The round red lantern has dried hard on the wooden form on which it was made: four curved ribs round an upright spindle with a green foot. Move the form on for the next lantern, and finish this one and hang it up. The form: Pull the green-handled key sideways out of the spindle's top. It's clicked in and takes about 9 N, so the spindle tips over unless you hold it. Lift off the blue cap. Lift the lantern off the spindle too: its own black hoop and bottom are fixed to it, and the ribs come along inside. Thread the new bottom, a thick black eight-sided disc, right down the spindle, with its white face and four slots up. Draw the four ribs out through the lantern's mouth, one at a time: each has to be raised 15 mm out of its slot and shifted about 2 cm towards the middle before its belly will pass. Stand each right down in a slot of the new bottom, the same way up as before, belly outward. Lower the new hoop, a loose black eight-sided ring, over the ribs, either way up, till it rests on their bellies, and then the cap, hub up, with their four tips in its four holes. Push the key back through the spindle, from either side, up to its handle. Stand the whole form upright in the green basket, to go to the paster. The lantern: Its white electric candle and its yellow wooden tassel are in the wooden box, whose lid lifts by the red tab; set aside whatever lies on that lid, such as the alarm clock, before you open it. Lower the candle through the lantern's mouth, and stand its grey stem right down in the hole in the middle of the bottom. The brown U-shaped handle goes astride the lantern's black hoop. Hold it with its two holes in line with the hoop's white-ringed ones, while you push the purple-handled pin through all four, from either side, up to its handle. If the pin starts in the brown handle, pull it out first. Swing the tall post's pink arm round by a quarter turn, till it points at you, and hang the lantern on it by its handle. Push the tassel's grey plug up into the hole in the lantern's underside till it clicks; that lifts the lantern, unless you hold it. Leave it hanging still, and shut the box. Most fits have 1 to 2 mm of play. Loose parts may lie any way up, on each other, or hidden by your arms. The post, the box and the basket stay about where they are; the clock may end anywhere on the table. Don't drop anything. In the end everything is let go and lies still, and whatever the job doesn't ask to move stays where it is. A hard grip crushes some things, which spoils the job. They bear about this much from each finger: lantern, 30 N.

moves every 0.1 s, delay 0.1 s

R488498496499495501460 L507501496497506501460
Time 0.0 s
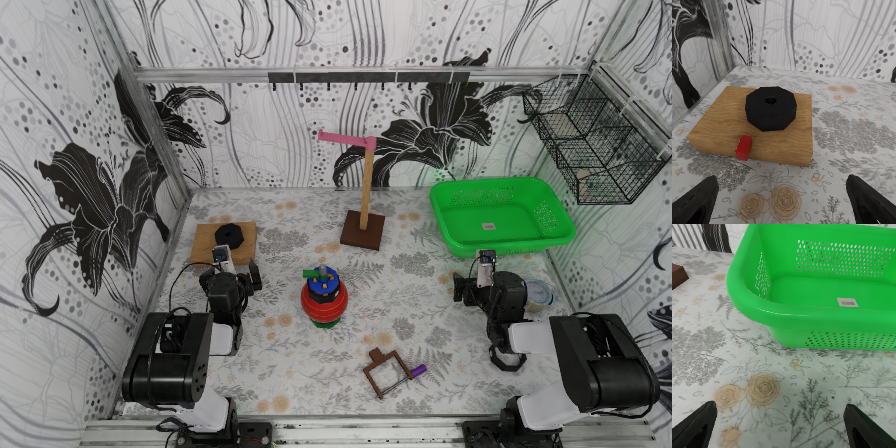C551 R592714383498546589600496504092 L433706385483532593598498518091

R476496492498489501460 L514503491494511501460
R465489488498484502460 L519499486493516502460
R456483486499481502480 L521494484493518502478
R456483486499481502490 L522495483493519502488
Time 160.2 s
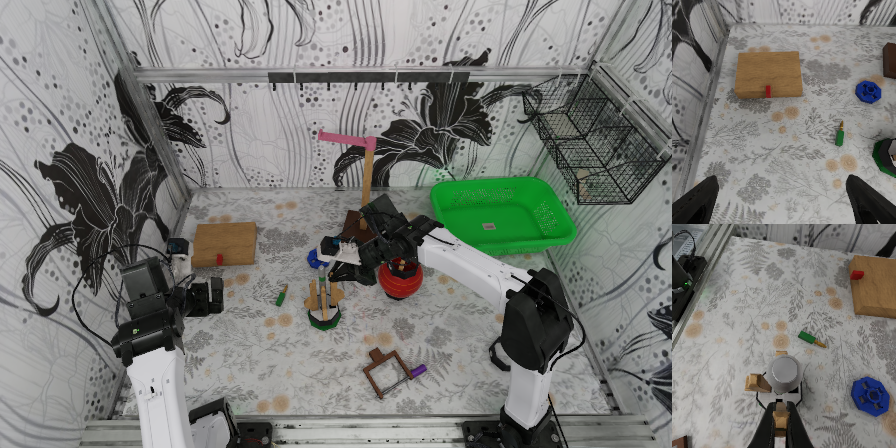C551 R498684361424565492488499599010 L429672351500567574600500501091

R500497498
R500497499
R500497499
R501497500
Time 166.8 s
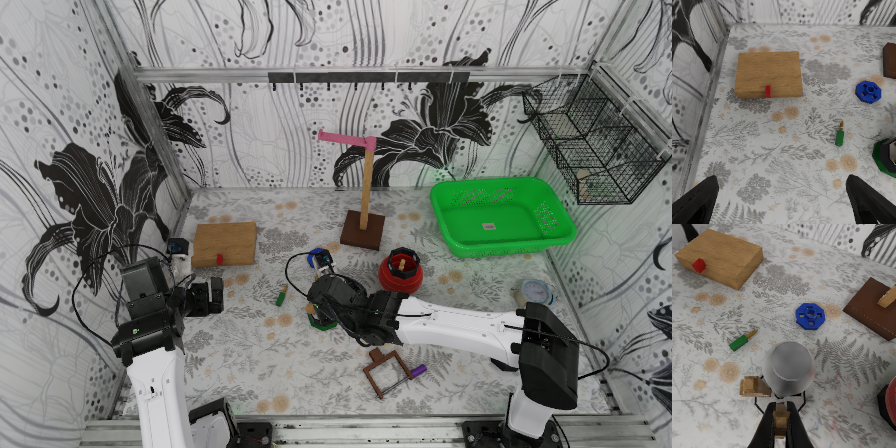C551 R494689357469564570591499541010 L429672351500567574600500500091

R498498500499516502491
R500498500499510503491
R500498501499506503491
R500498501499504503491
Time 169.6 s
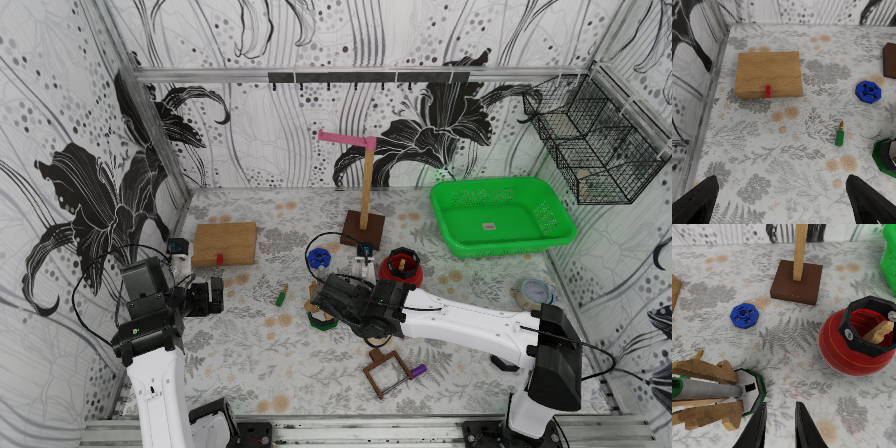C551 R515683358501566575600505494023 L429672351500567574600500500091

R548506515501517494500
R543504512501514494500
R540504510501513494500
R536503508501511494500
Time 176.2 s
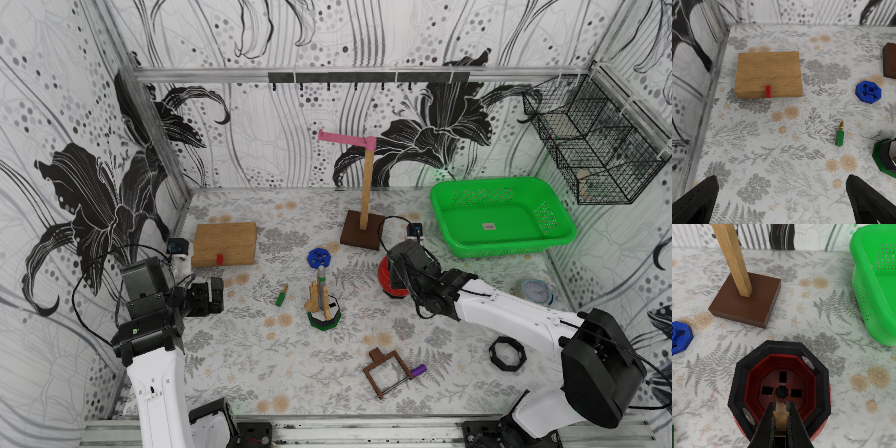C551 R543693378496565576600502504010 L429672351500567574600500500091

R494499495501466498491
R494499494501465498491
R494499493501465498491
R494500493501465498491
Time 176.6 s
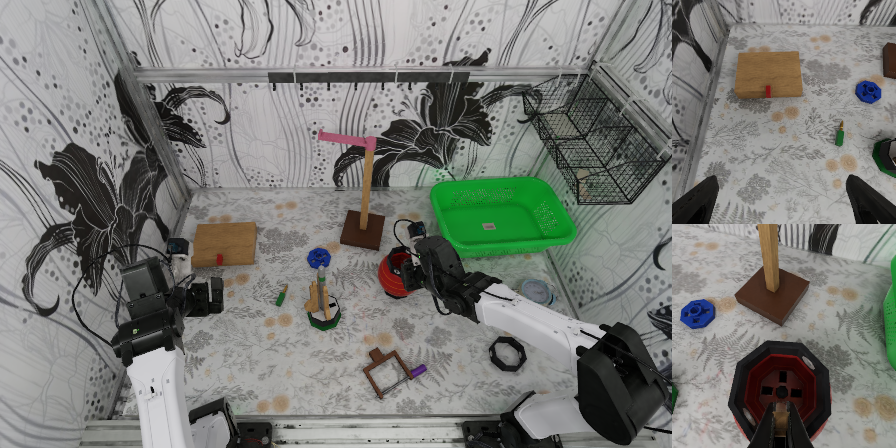C551 R545693379475565572595502532010 L429672351500567574600500500091

R494500492501465498491
R494500491502465499491
R494500491501466499491
R495500492501468500491
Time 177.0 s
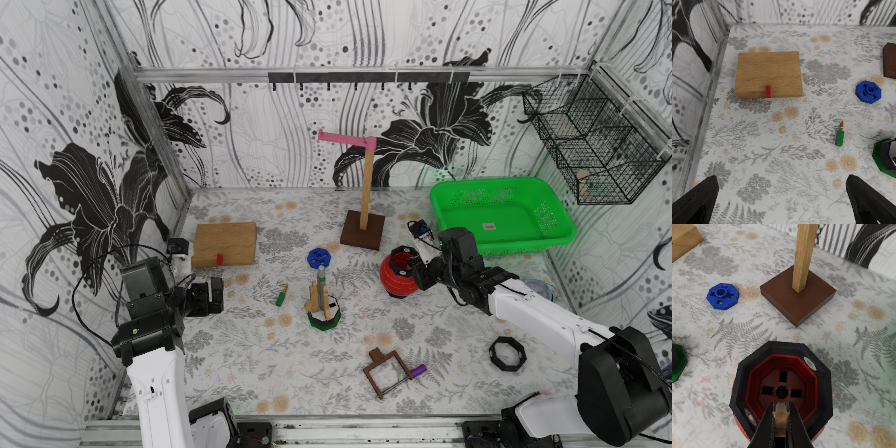C551 R547693379454565561580501559010 L429672351500567574600500500091

R495500496501474500491
R497499498500480500491
R495499497500487499491
R495499496500491499491
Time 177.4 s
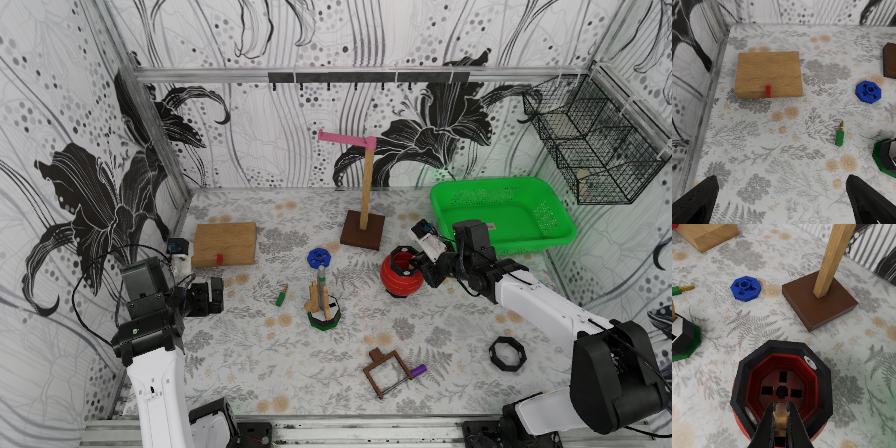C551 R548693380444564553569501572010 L429672351500567574600500500091

R495495495499494499491
R496491494498496500491
R494485496498497500491
R492480499499497501491
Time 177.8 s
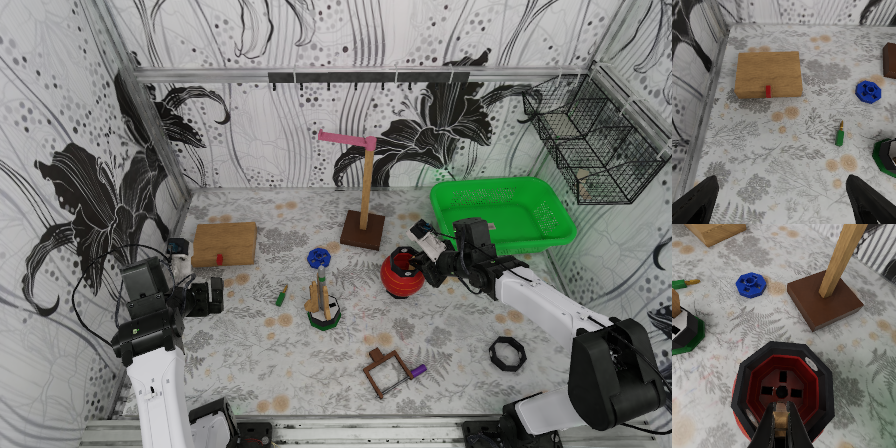C551 R548693379444566550566500575010 L429672351500567574600500500091

R487481504501497502491
R484483509501498502491
R483481508501498502491
R483474506501498502491
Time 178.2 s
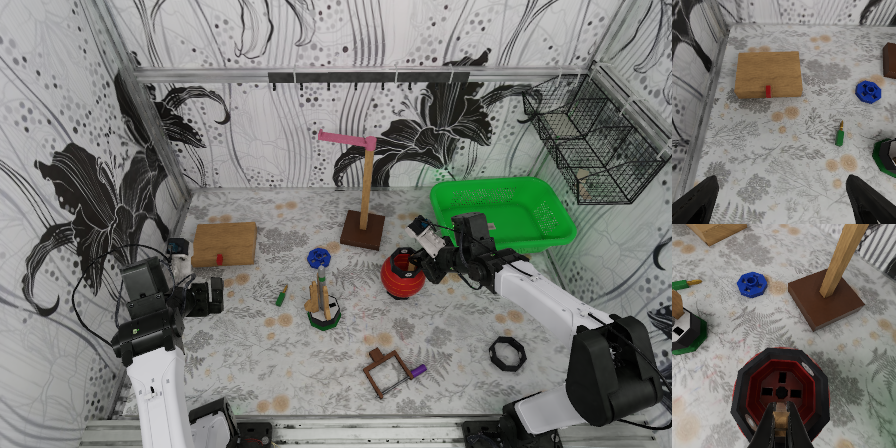C551 R546692380444568547566501575010 L429672351500567574600500500091

R487463503502498503491
R490457501502498503491
R492455498501498503491
R494456495
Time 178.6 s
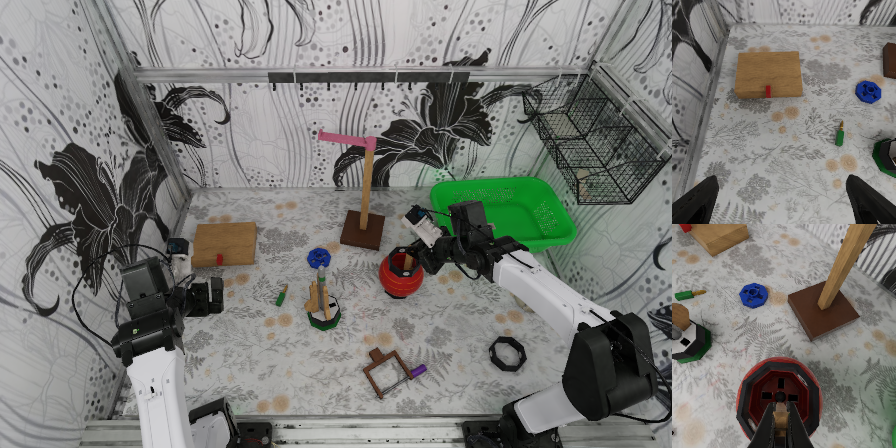C551 R545684382444568548565500576010 L429672351500567574600500500091

R495453493
R496450492
R495446491500497502491
R494444491500496502491
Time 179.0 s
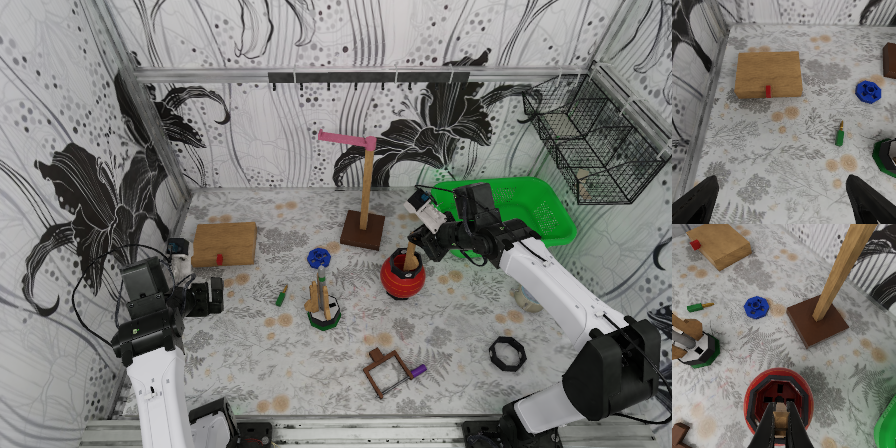C551 R544671383444567548565500576010 L429672351500567574600500500091

R482457486500487503491
R470472480500479502491
R461488475499472502491
R455493473499468502491
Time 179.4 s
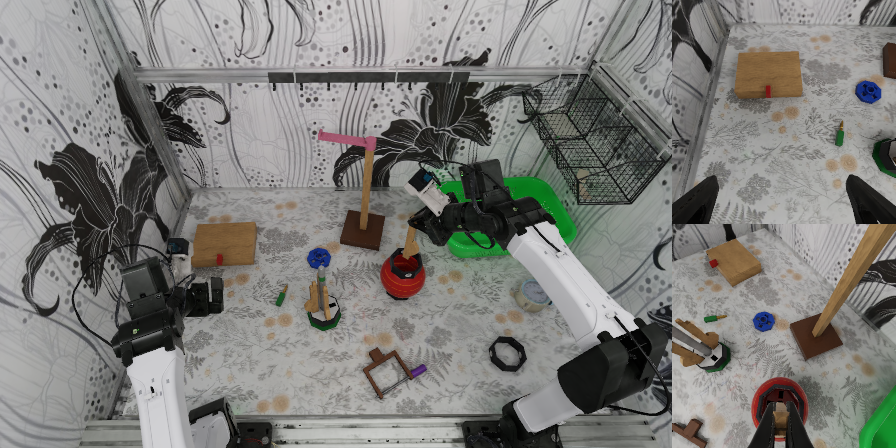C551 R541659382440566545559499581010 L429672351500567574600500500091

R455493473500467503491
R455492473501467504491
R456495472502467505491
R456499472502467505491
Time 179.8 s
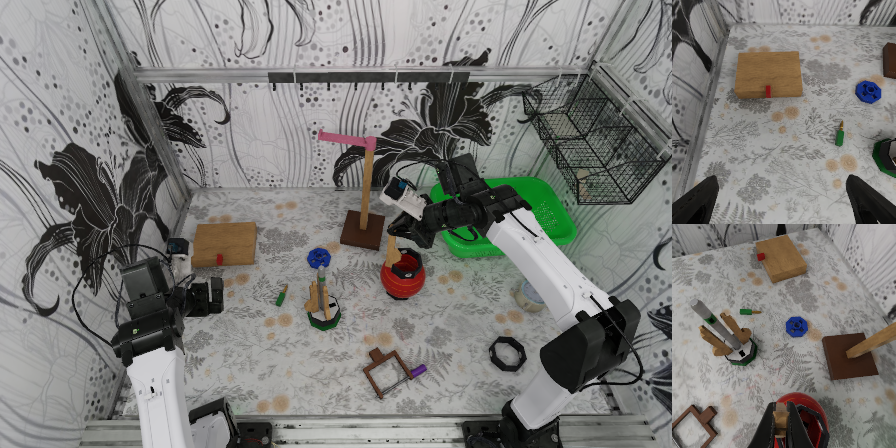C551 R527661376430567522530500595010 L429672351500567574600500500091

R457505473502468505491
R457509474501468505491
R458513474501469505491
R460515474501470505491
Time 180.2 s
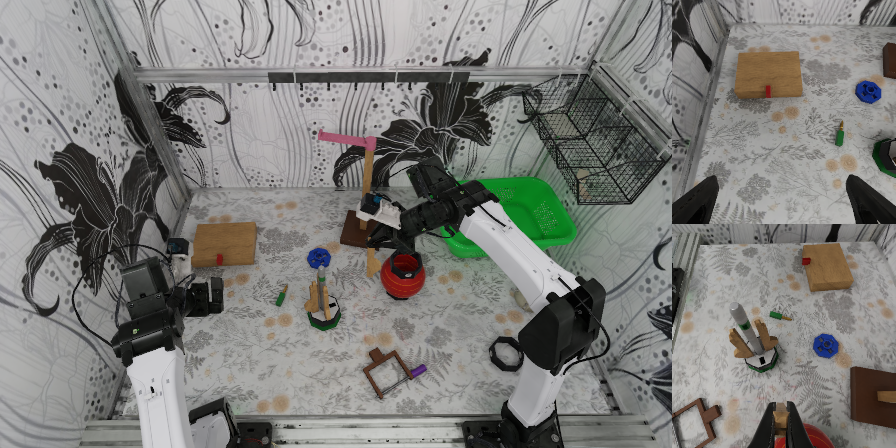C551 R515668372426568501502501600010 L429672351500567574600500500091

R470508477500477506491
R471506479501478506491
R472504481501480507491
R471503482501481507491
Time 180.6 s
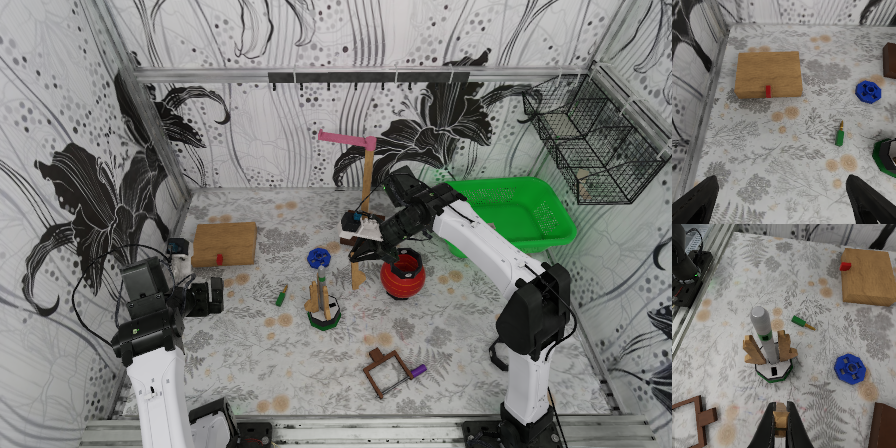C551 R509674368428568488484500599010 L429672351500567574600500500091

R473505480501485507491
R477503481501490507491
R480499483501493508491
R482497486501495508491
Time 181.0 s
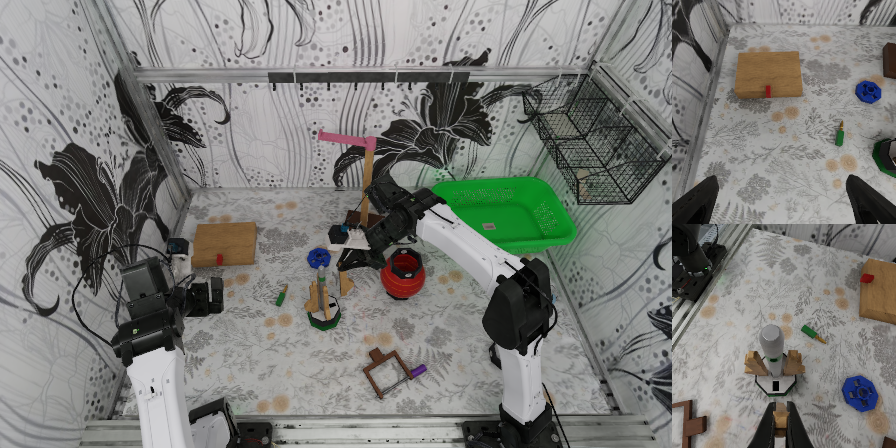C551 R502680365429567481473499596010 L429672351500567574600500500091

R484491488502496508491
R487488489501496507491
R490488489499497506491
R492489489498497505491
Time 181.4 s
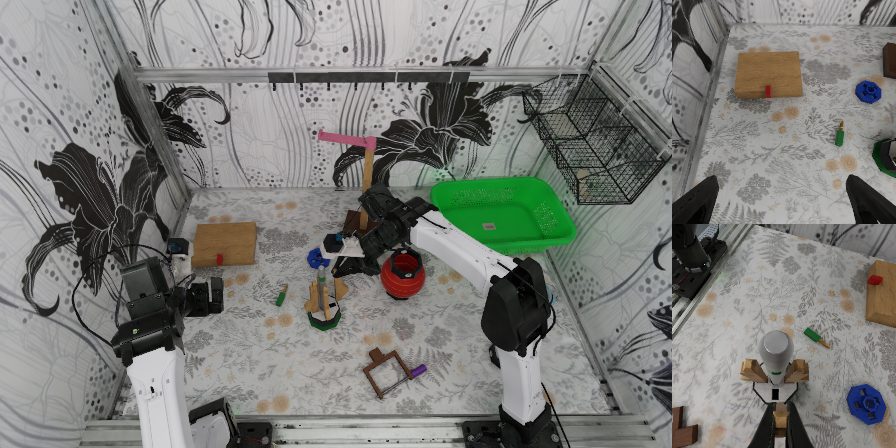C551 R500684364428567481471497596010 L429672351500567574600500500091

R493492489497497504491
R493493488496497504491
R493493488497497504491
R493492488497497504491
R493492488497497504491
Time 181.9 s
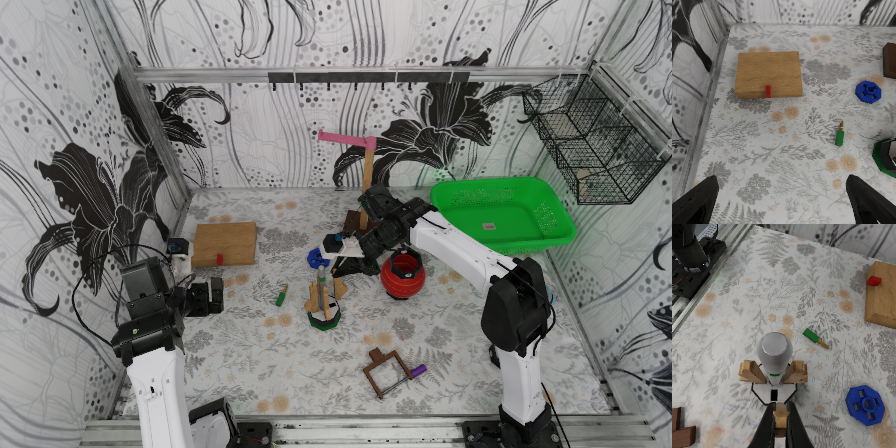C551 R500685364428567481471497596010 L429672351500567574600500500091

R493491489497497504491
R493491489497497504491
R494491490497498504491
R496492493498498503491
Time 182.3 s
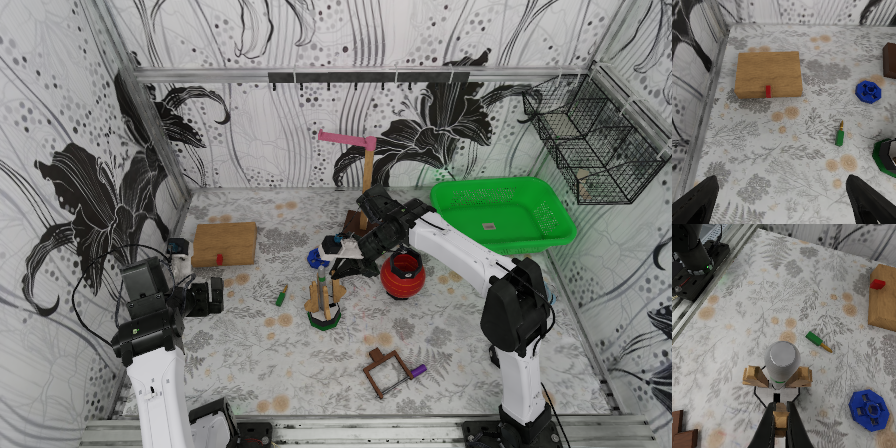C551 R498684363428566479470497595010 L429672351500567574600500500091

R498494496
R500495499
R500496500
R501496500
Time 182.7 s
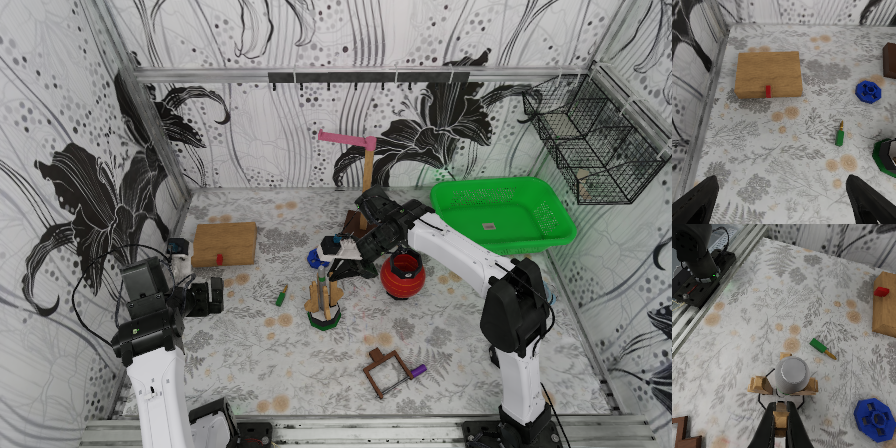C551 R497683361427564476468499595010 L429672351500567574600500500091

R501497500
R501497500
R501497500
R501497500
R501497500
R501497501
R500497501
R500497501
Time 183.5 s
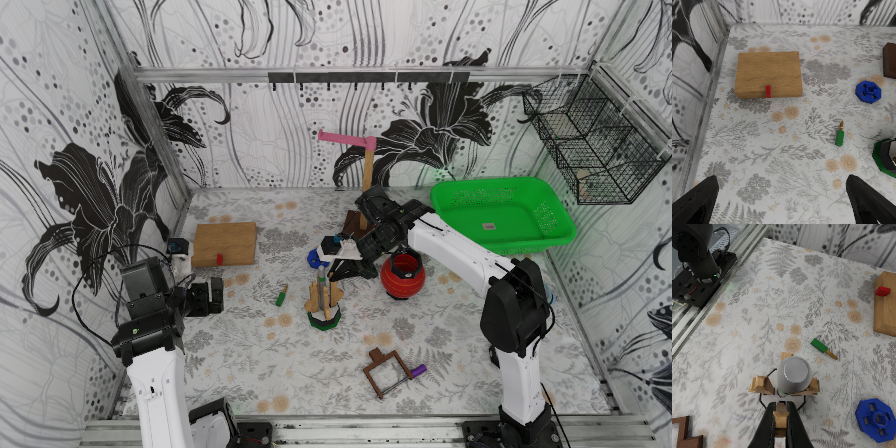C551 R498683361427564476468499595010 L429672351500567574600500500091

R500497501
R500498501
hold
hold
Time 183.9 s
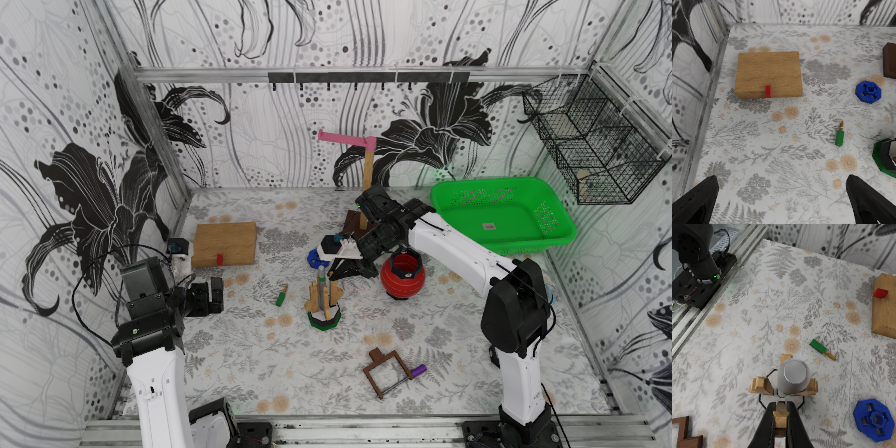C551 R498682361426563477468498595010 L429672351500567574600500500091

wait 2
R500502502
R500504502499501499491
R499506503
R499510503
R499513503498501498491
R499515504497501498491
R499515504497501498491
R499518504496501497491
R498521504496501497491
R498520504496501497491
R499520504496501497491
R499520504496501497491
R498520504496501497491
R498520504496501497491
R499520504496501497491
R499518504497500497491
R499511502
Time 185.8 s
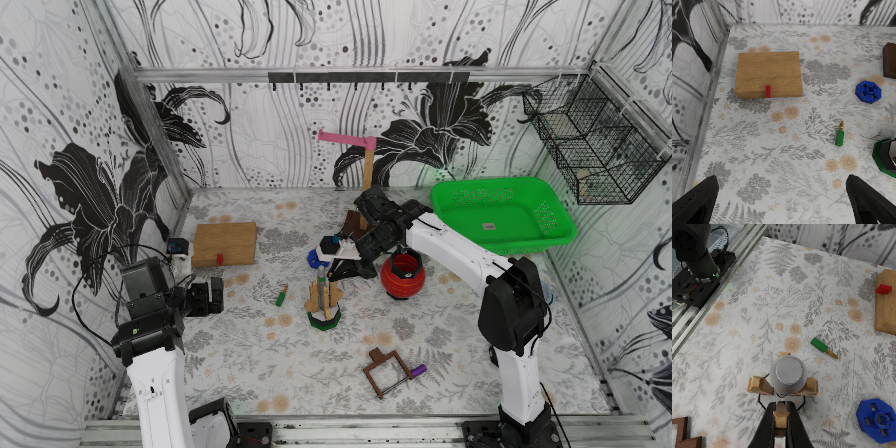C551 R497685362427564475469501595010 L429672351500567574600500500091

R500508501
R500508501
R500508501
R500507501
R500507501
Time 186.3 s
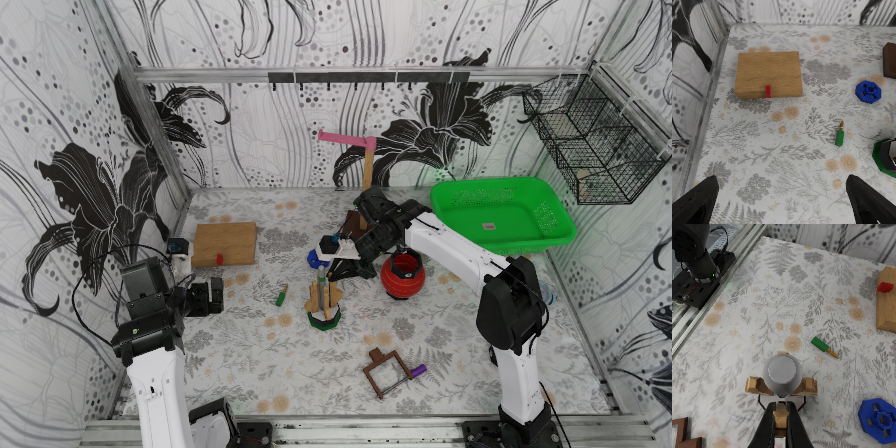C551 R497685362427564475469502595010 L429672351500567574600500500091

R500507501
R500507500
R500507500
R501507500
R500507500
R500507500
R501502500501500500491
R501498499
R502493498503500501491
R502488498504500502491
R503484498505500503491
R503480498506500504491
R503483498505500503491
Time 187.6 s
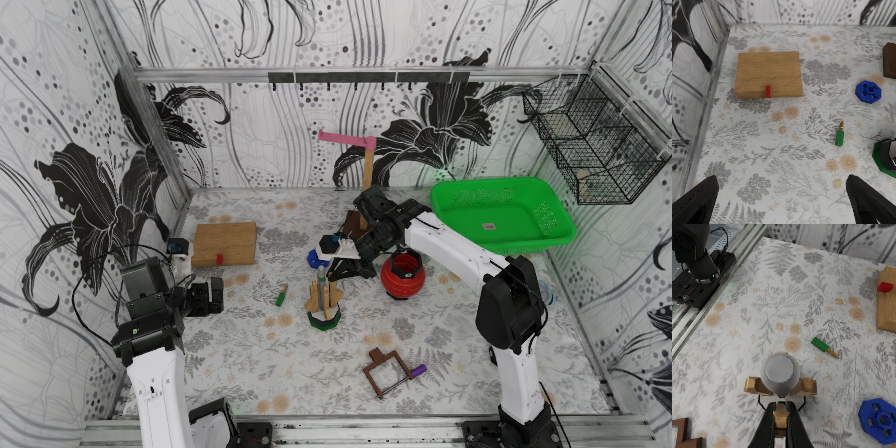C551 R497685362427564475469502595010 L429672351500567574600500500091

R503487498504500502491
R503488499504500502491
R503488499504500502491
R503488499504500502491
R502488499504500502491
R502488499504500502491
R502488498504500502491
R502489499503500502491
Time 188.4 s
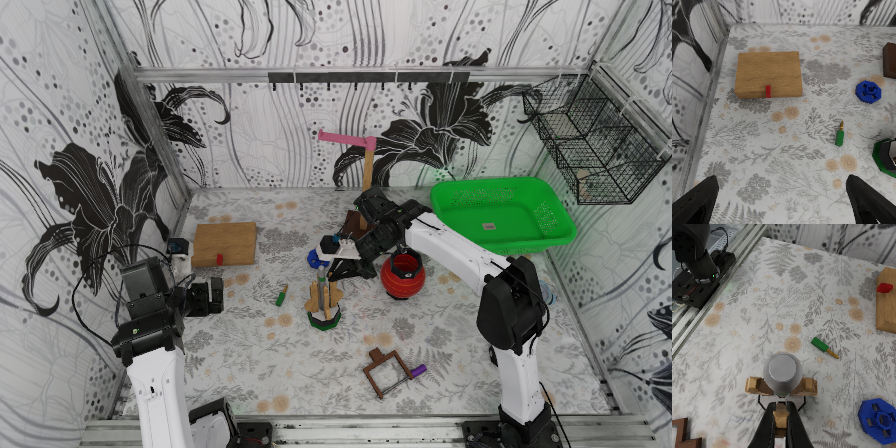C551 R497685362427563475469501595010 L429672351500567574600500500091

R502489499503500502491
R501489499
R500490498
R500492498
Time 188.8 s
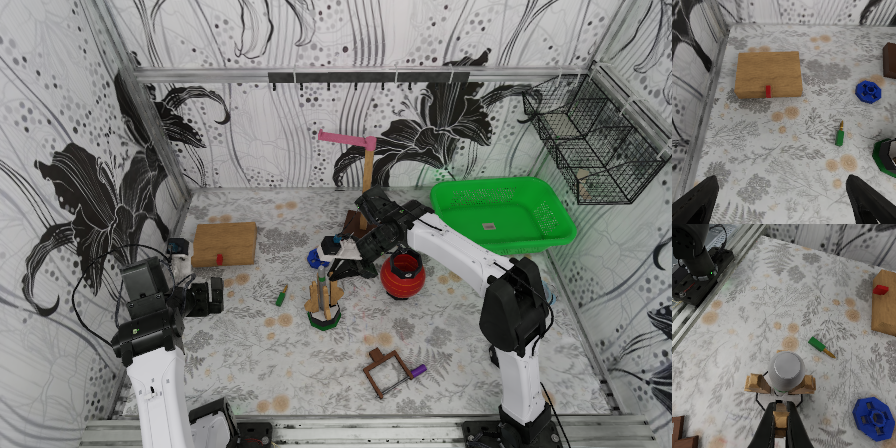C551 R498683362426564477469498595010 L429672351500567574600500500091

R500495498
R499498499
R499498499
R499498499
R499498499
R499498499
R499498499
R499498499
R499498499
hold
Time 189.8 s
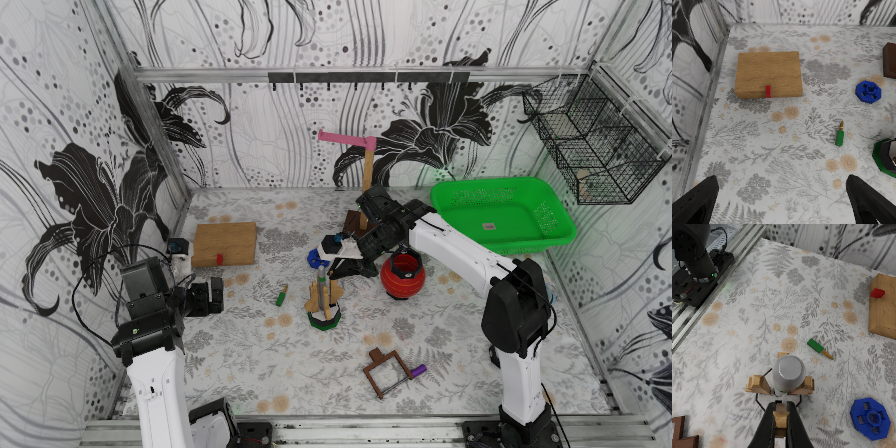C551 R498683362426563478469497595010 L429672351500567574600500500091

hold
hold
hold
hold
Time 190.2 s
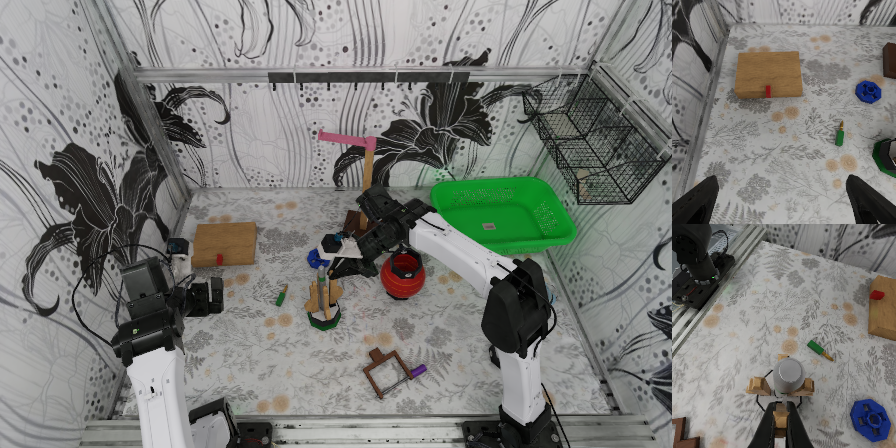C551 R497682362426563477469498595010 L429672351500567574600500500091

hold
R500503500
R500504500499500499491
R500507500
R499510501498500498491
R499513501498500498491
R499516502497500497491
R499518502497500497491
R499521503496500497491
R499520503496500497491
R499519502497500497491
R499516501497500497491
R499515501498500498491
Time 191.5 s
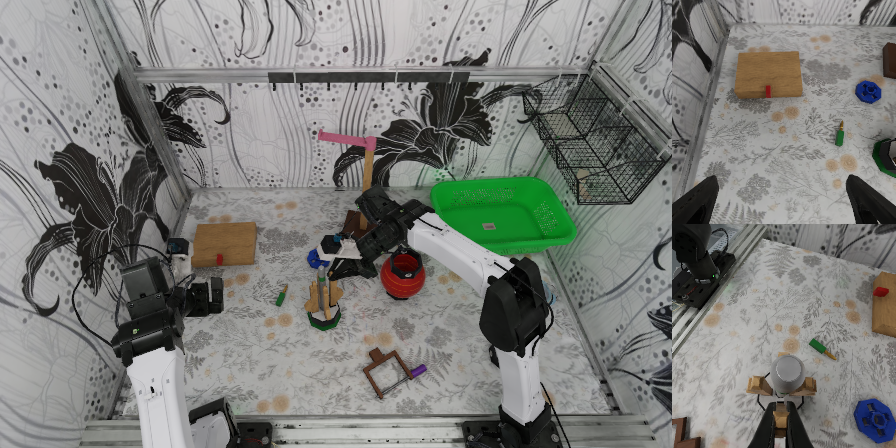C551 R497684362426563476469499595010 L429672351500567574600500500091

R499515502498500498491
R499515502498500497491
R499514502498500498491
R500511501
R501506500
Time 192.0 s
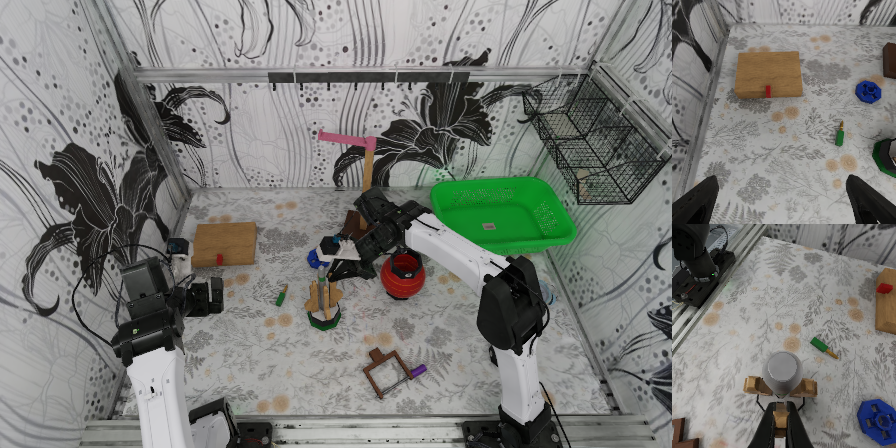C551 R497686362427563475469501595010 L429672351500567574600500500091

R501504500
R501503500
R501503500
R501503500
R501503500
R501503500
R501502500
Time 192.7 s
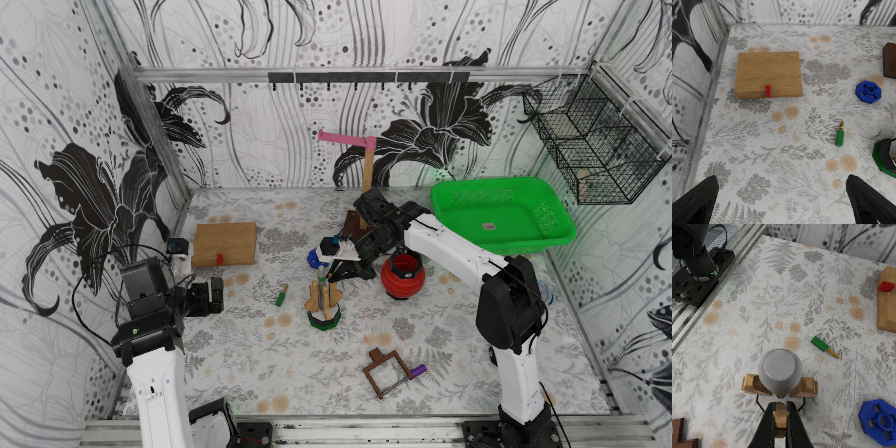C551 R497687362427563475469501595010 L429672351500567574600500500091

R501502500
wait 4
R500503499
R499505499501500501491
R499504499
hold
hold
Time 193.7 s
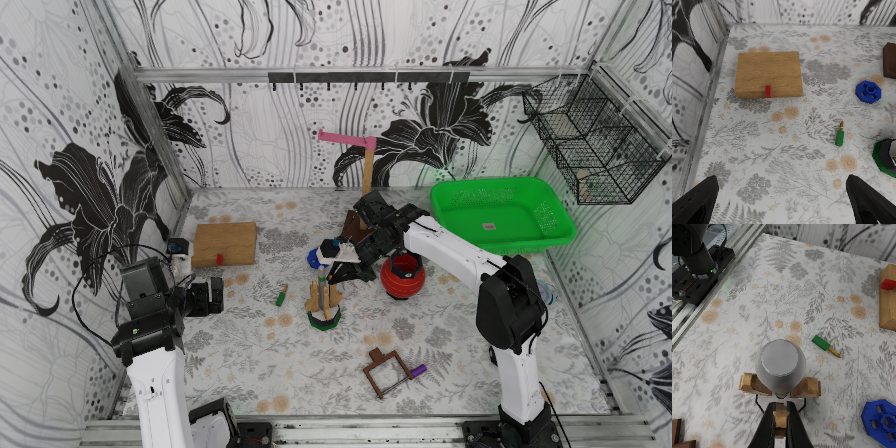C551 R497688362427563475468501595010 L429672351500567574600500500091

hold
R499499499501500500514
R499499499501500500514
R499499499501500500512
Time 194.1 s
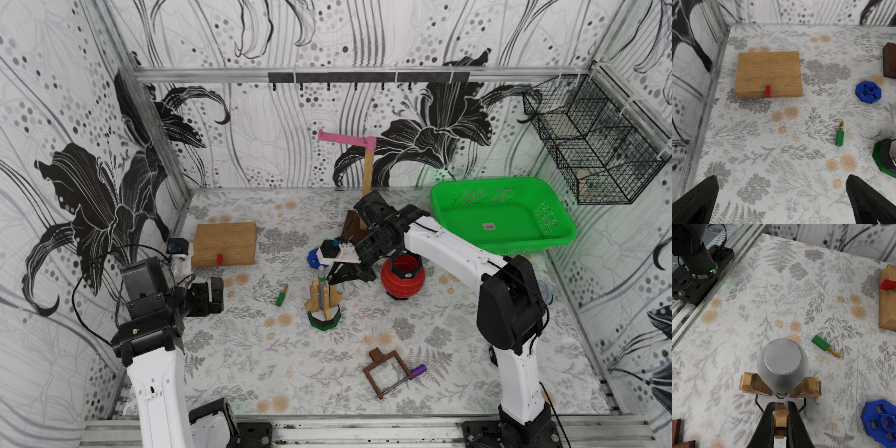C551 R497689362427563475469501595016 L429672351500567574600500500091

R498495500
R498493501
R498493502
R499493501 L511503497501503499500
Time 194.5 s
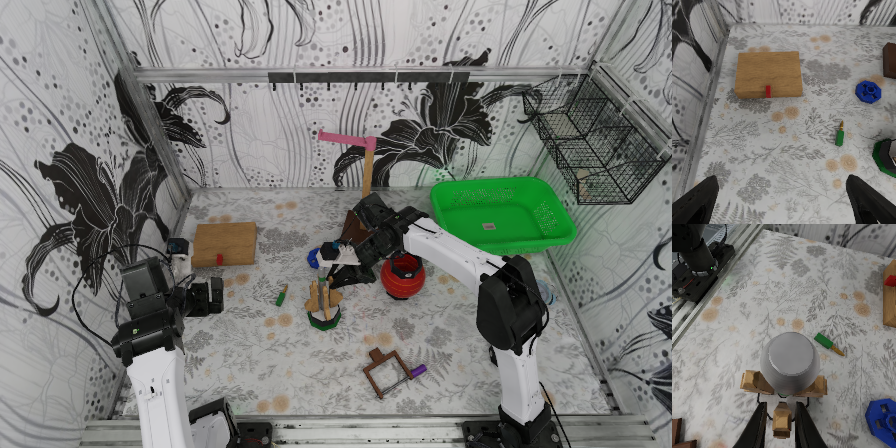C551 R497690362427564475469502595022 L429672351500567574600500500091

R499493501 L522507495502506498500
R504491502 L534511491503510497500
R509488502500500501500 L539513490504511496500
R513486502 L538512491504511496500
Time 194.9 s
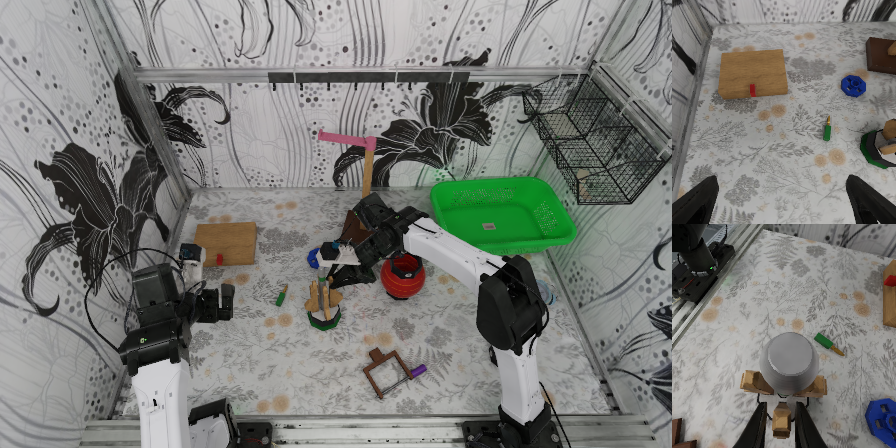C551 R497690362427564475469502595022 L436674348507566575600499492091

R517482503 L538512493504510496500
R520478506 L538510494505510497500
R521475507 L536512494504509496500
R524475505501503502500 L535510494505508496500
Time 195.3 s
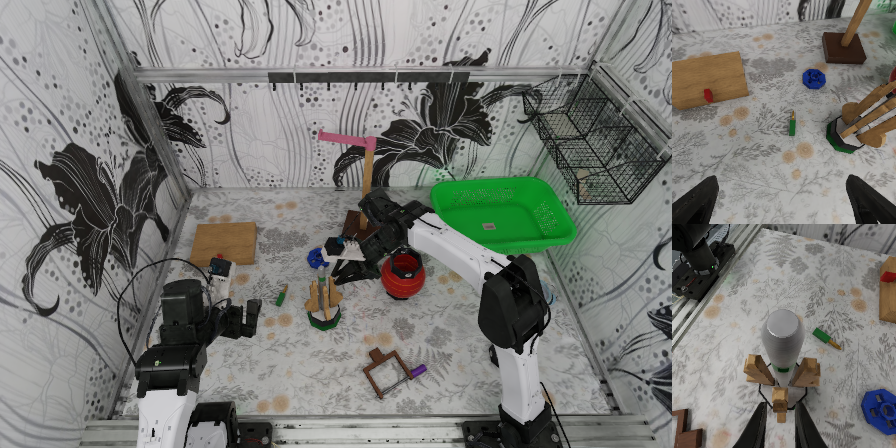C551 R501686365427565476470501595022 L453678344525562575596496472091

R528478503500507502500 L535508496506507496500
R532480502500510502500 L536507496506508496500
R524485501500508501500 L522503501505502496500
R522491502499510501500 L521501501506502496500
